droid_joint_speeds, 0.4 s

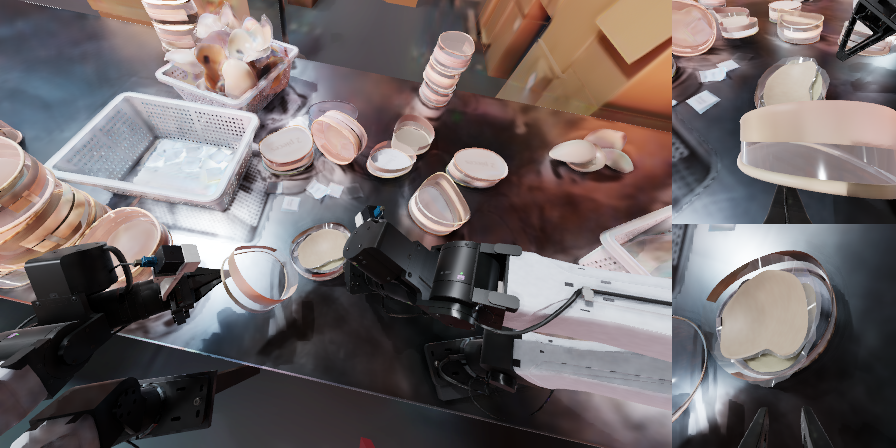R joints 57 75 42 -29 12 55, 193 -72 94, 42 29 -86, 4 -95 -30, 24. L joints 3 55 12 -7 60 44, 198 172 105, 37 -85 -38, -92 -40 1, 0. Camera 59 10 530, 47 -12 -87, -12 -99 7

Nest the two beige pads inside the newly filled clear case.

[0.12, -0.04, -0.14, 0.17, 0.17, 0.78, 0.74, 0.00, 0.00, 0.00, 0.00, 0.00, 0.00, 1.00]
